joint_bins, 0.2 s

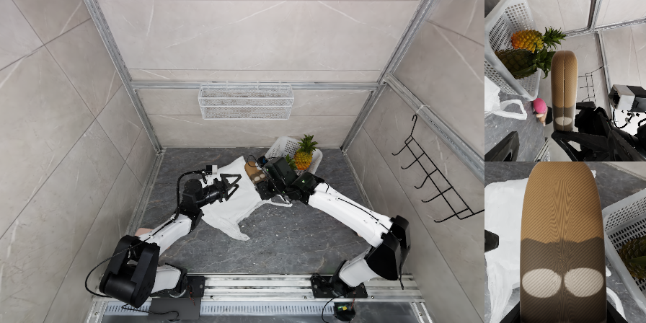R joints 44 90 81 -41 7 10, 319 -21 230, 53 36 -77, 53 -85 -3, 59. L joints -17 75 31 40 41 -77, 323 85 248, 52 -85 -5, -13 -13 98, 77. Camera -120 68 897, 65 0 -76, 0 -100 1

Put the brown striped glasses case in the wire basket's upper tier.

128 128 128 128 128 128 50 112 145 140 134 111 128 185
